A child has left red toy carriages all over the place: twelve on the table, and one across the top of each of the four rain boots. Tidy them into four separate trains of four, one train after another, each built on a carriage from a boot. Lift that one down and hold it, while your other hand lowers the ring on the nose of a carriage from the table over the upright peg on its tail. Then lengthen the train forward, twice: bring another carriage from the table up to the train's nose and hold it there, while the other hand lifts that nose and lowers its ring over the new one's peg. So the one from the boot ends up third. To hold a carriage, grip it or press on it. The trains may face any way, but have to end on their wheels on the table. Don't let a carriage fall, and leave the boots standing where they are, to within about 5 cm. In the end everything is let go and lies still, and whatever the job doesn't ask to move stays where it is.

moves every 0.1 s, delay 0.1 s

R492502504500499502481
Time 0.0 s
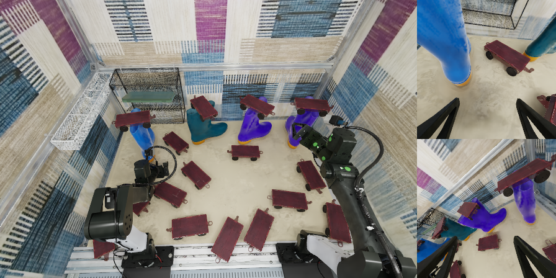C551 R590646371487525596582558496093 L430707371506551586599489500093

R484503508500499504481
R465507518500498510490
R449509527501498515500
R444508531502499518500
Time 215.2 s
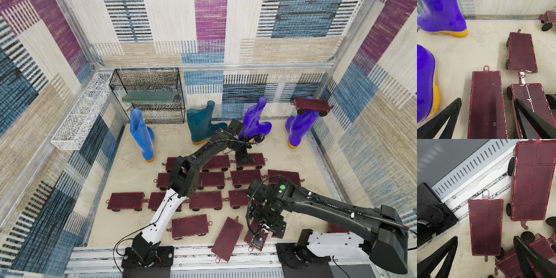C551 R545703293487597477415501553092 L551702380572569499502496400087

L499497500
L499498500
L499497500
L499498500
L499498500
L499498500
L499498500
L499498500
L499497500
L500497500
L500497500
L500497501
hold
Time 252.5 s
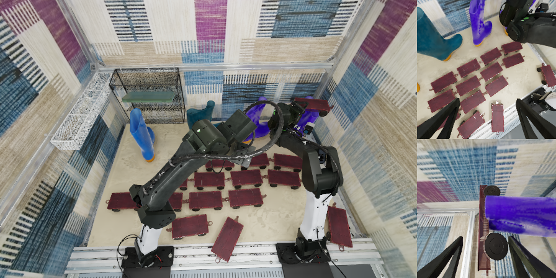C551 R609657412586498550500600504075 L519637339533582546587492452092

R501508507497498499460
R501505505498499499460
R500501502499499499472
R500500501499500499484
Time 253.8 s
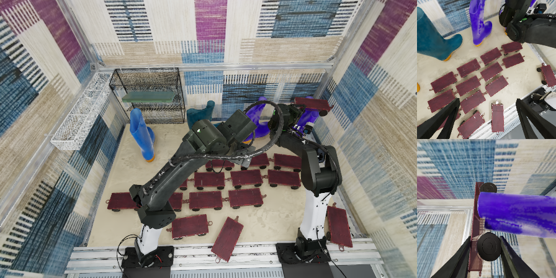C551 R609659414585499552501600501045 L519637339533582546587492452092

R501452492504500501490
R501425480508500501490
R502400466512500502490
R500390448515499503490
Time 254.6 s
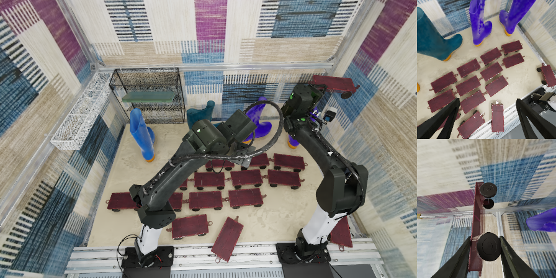C551 R610618397584493554498599516045 L519637339533582546587492452092

R483479445498493500490
R468508457495489499490
R455526466493485498490
R446540469492482498490
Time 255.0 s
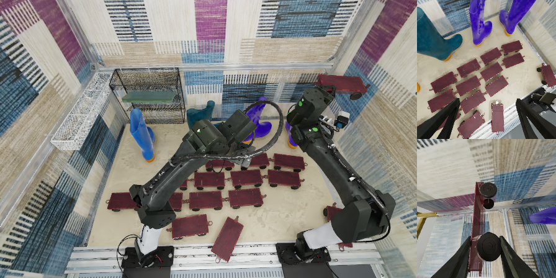C551 R603612382578493562497599516045 L519637339533582546587492452092

R444543468494480498490
R448543463496480498490
R452540459499480500490
R457540456500480500490
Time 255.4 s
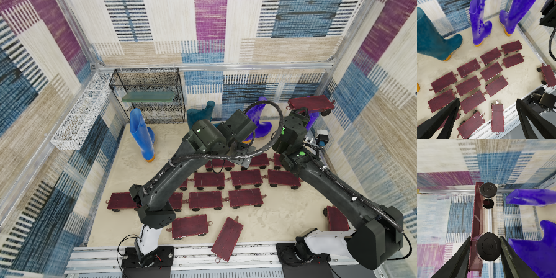C551 R583630373561499579500600501045 L519637339533582546587492452092

R461542454500479501490
R466546453500479500490
R469548452500479500490
R472553453500479500490
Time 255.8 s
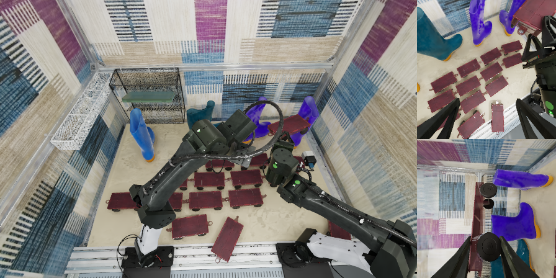C551 R570645361542502591504600496045 L519637339533582546587492452092

R475557454499479499490
R473551459499480499490
R469542464500480500490
R453516473504481506490
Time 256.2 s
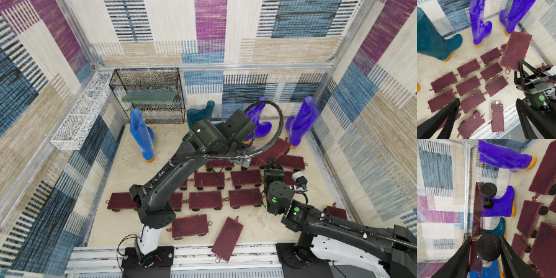C551 R557669344515507599513599491045 L519637339533582546587492452092

R442498479506481510490
R433483480507482515490
R430477479507483517490
R442471479507486519490 L501504502
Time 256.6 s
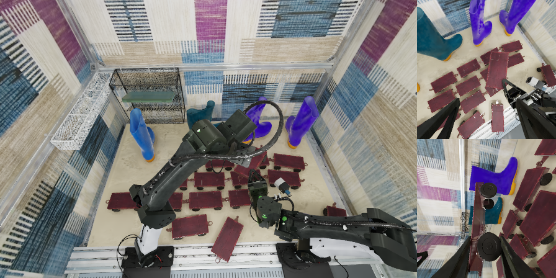C551 R537676337491507599516598494045 L519637339533582546587492452092

R456471481506490519490 L502508505499500501500
R479477488504495515490 L507525514497500505500
R492482493503499512490 L512539522495501507500
R500484497502501510490 L514548526494500510500
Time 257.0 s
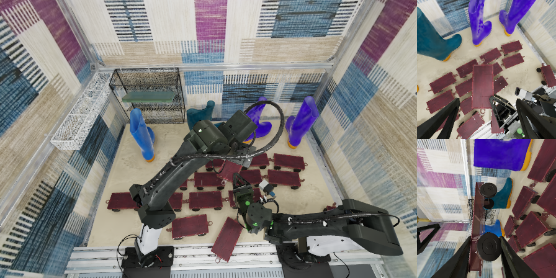C551 R522672332478502598507600499045 L520638341533582546587492452092

R501487497501501508490 L515553525493501511500
R502488497501501507490 L511539516495502508500
R502489497501501506490 L505520508498502504500
R503491498501501506490 L501508504
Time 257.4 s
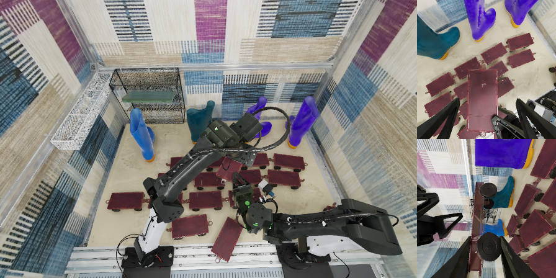C551 R521671332478501597504600500045 L524650347526587542588496453092

R504492499501501505490 L500506502
R503494500501501504490 L499505502
R502496499 L498506501
L498505501
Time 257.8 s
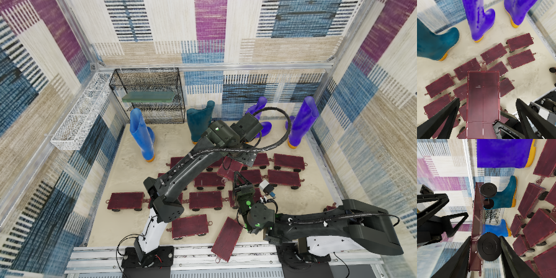C551 R522668332479499598499600501045 L525651348526587542588497452092

L498505501
hold
hold
hold
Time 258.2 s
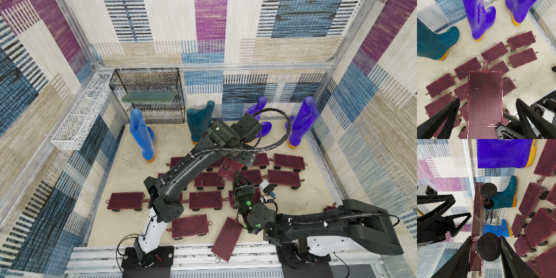C551 R522668332479498598498600501045 L524653348525588541587498452092

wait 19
L499499501
L498499502
L498500503
L498501503
L499505502
L500508500
L501511500
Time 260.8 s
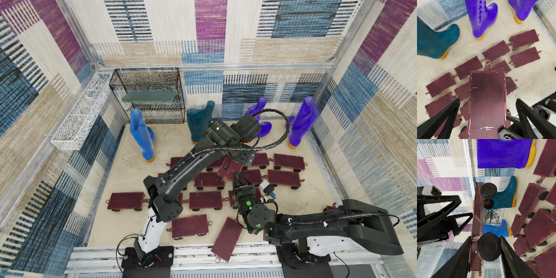C551 R522668332479499598499600501045 L523654349524588540588498452092

L503511501
L504510503502501497500
L506510504502501497500
L506508504502500497500
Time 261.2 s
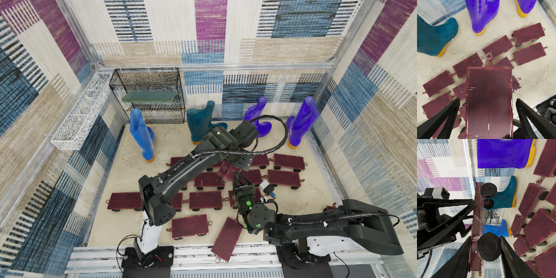C551 R522668332479499598499600501045 L522661348523589539588499452092

L505507504502500497500
L504503503502500497500
L503499502502500497500
L502495502502500497500
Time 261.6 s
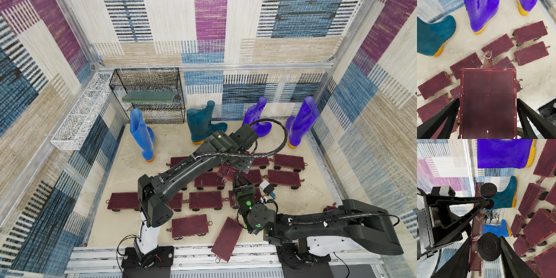C551 R522668332479499598499600501045 L523665348523589539588498452092

L502495501
L501496501
L501497501
L500498500501500500476
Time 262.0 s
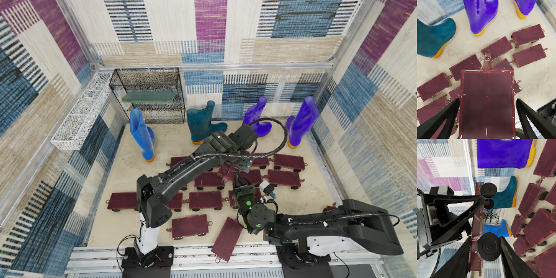C551 R522668332479499598499600501045 L524664349525588540588497452092

L500498500501500500476
L500498500501500500487
L500498500500501500494
L500498500500500500494
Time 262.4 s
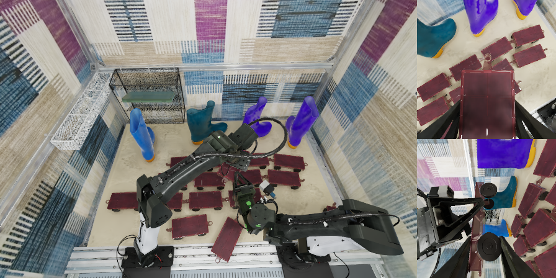C551 R522668332479499598499600501045 L524664349525588541588497452075

L500498500500500500494
L500498500500501500504
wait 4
R500500501500500500523
R500500501499500500523
R500501500499500500518
R500501500
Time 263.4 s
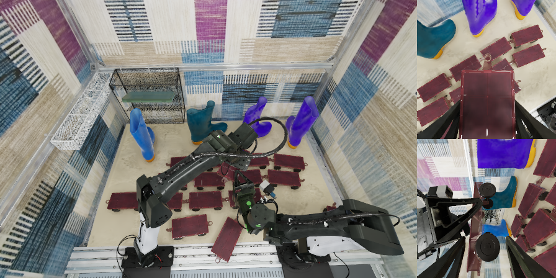C551 R522668332479499598499600501066 L524663349526588540587497451075

L500502500
hold
hold
L500502500
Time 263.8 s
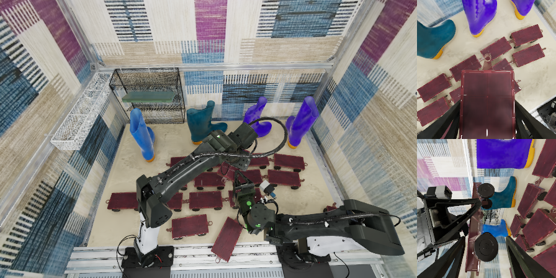C551 R522669331479499598499600500066 L524663349526588540587497451075

R502496495
R504493490501500502500
R507493478
R511497468500501502500
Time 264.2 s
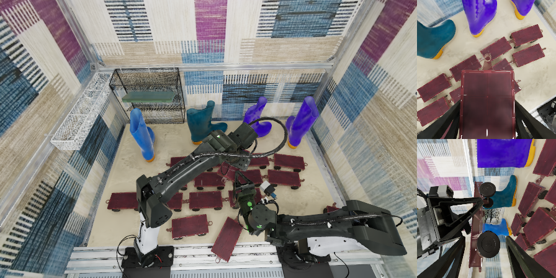C551 R522667330478499597497600501066 L524663349526588540587497451075

R518498468499501501500
R526496475498503502500
R533498492496503499526
R534504503495501495526
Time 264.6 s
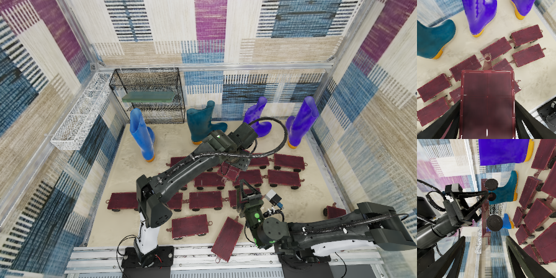C551 R525663319474498597491600500073 L524663349526588540587497451075

R538516512493497488514
R539526516491493482500
R539539516489489474500
R536549513486486468500
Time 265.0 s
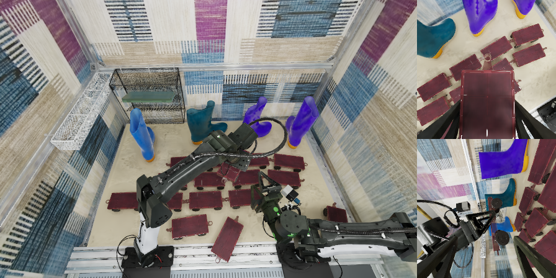C551 R541660324475502597489599495092 L523664349525588540587497451075

R532553508484484466500
R526554504482482466500
R521545498483482471500
R517534495484481477500
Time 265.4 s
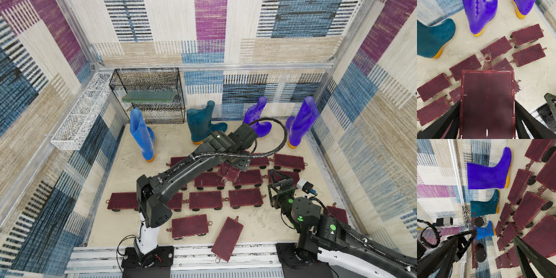C551 R557671329474522594514597481092 L524664349525588540587497451075

R512524492487481482500
R511518492489482485500
R508512491491481488500
R508508492492482489500
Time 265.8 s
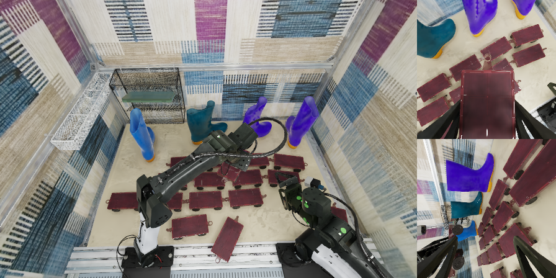C551 R567680329474541587532589467092 L524664349525588540587497451075

R509505492494482490500
R508505493494481490500
R511507493493481489500
R513507493493481489500
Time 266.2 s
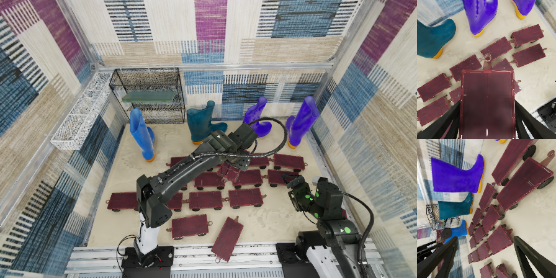C551 R576683328474552581541582460092 L524664349525588540587497451075

R518507492493480488500
R523507491493479486500
R533509488492477483500
R539511485491476481500
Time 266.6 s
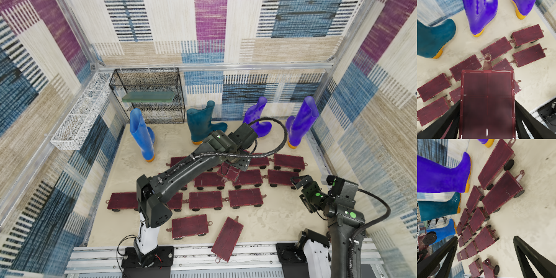C551 R587687326475566571552571452092 L524664349525588540587497451075

R548516479488474477500
R553519473486471475500
R558521465484470471500
R562524459482471468500
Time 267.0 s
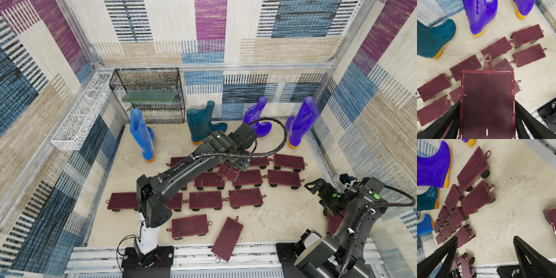C551 R606692320478580555569553451092 L524664349525588540587497451075

R560526452480471467500
R560524449479472466500
R550520457481476471500
R540516466484479476500
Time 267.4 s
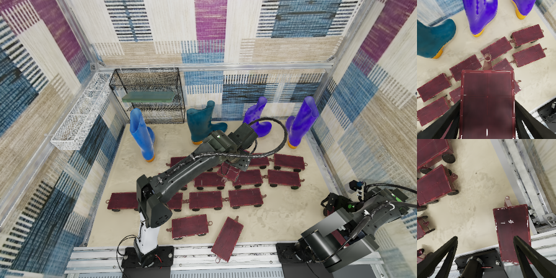C551 R624700307494593536589521460092 L524664349525588540587497451075

R524511479489485485500
R512510487493490493500
R504508493496494498500
R501507496497496500500
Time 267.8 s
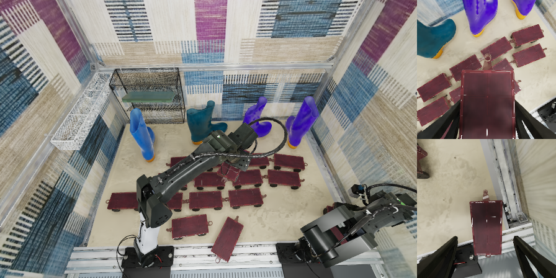C551 R633701301506596527596502472092 L524664349525588540587497451075

R499507497498498501500
R499507497
R498506498
R499503499
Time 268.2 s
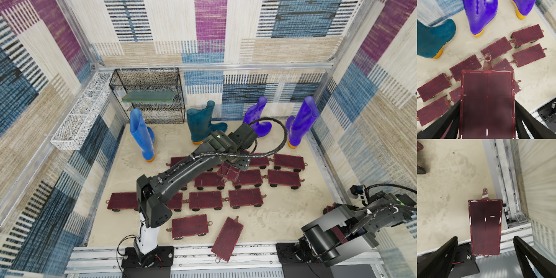C551 R633702300506597525597501474092 L524664349525588540587497451075

hold
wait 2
R500504500
R500508500
R500517500
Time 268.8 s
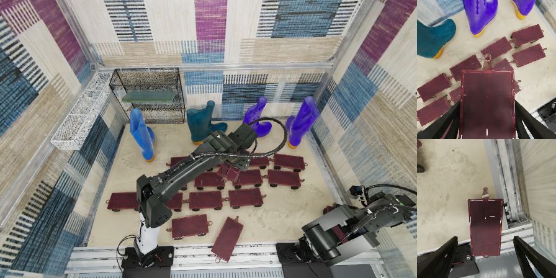C551 R633703300505597525597502474092 L524664349525588540587497451075

R501522501
R502522501
R504519502
R506516503501500497500
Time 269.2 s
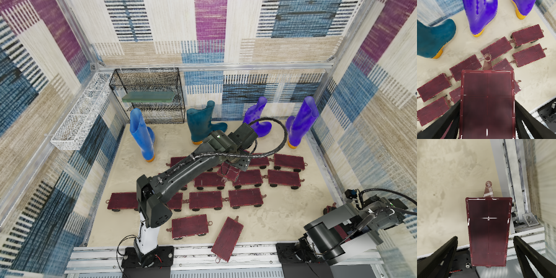C551 R631711299503597524597504474092 L524664349525588540587497451075

R506515503
R505513503
R505510503
R504506503
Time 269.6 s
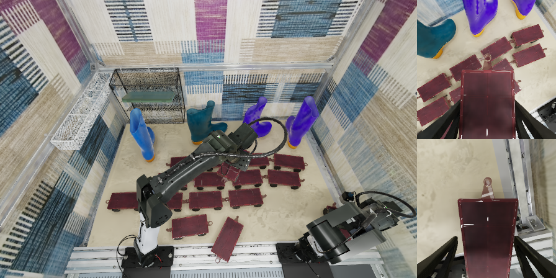C551 R632716299504597524597503474092 L524664349525588540587497451075

R504502503
R502500502
R501500502
hold
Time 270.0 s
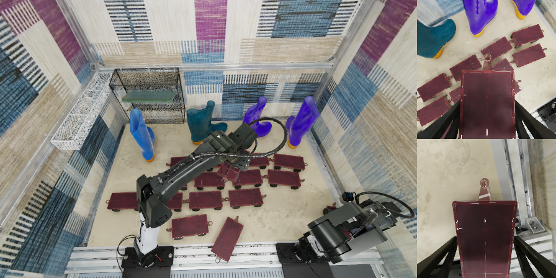C551 R633717299505597525597502474092 L524664349525588540587497451075

hold
R499500501500500500475
R499500500500501501475
R499500500500501501486
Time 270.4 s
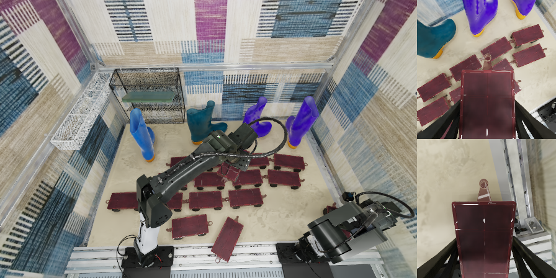C551 R633717300505597525597501474078 L524664349525588540587497451075

R499500500500501501493
R499500500500500501493
R500500500500500500493
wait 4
L507504496500502500500
L514508492500505500500
L531518481500513500500
R500499500 L549526470501520500500
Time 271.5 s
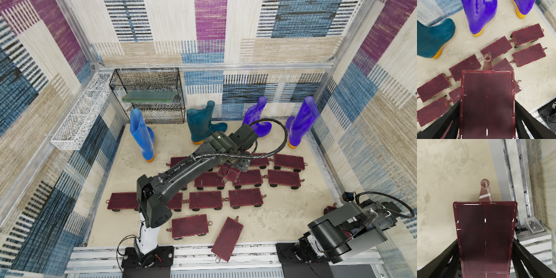C551 R633717300505597525597501474075 L525665348526588540587497450075

R500493500 L564533461500526500500
R500487500 L571538459500529499500
R500472500 L574545461499529500500
R502457501 L573552461499530501500
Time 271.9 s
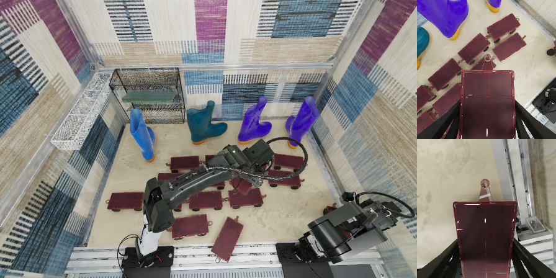C551 R632717299504597524596502474075 L538670337534587536575498434075

R503448505502504497490 L573552460499530501500
R499447506501508498490 L574545459499531499500
R492463513501521501490 L573536461499529497500
R489477519500531503490 L570531462499528497500
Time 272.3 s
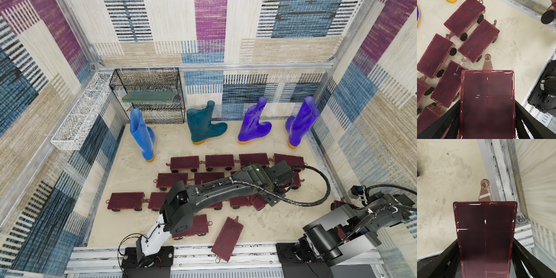C551 R634703301508597525595500470075 L561687324540589522550499414075

R489488525501542503490 L558533467499524498500
R495490527501551501490 L546539470499522499500
R501489529502557498490 L528550477498516501500
R506488532503561496490 L520556485498511501500
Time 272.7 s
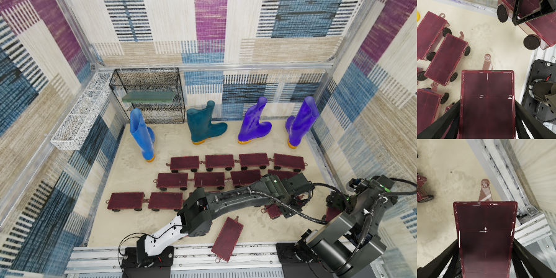C551 R627701309509598518581503442074 L577695315546587514531499405075

R508492532504560495490 L514556491498507500500
R507497530504557494490 L512557493498505500500
R505508521505544493490 L510549493498504500500
R503517513505532493490 L510538494499504499500
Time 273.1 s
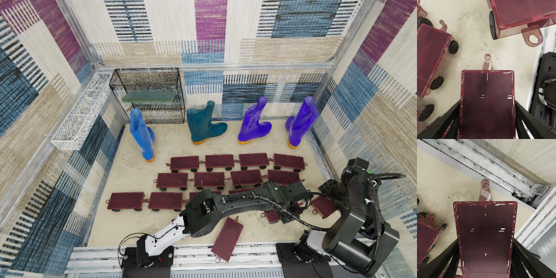C551 R624702317516598508544500410074 L579707314546588512526499404075

R503521506505520493490 L510527494499504499500
R501524502503512494490 L509521494498504499500
R504516504503507494490 L507519493498503500500
R506509507504504494490 L505520493498503501500
